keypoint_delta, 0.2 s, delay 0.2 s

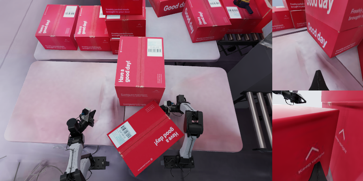R 169 1151 392, -99 10 8, 8 2 100, 0. L -278 1056 332, 47 28 84, 88 -1 -48, 0. Camera 1248, 1 91 42, 100 -1 0

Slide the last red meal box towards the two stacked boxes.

R466504496501492477497494477 L500500500
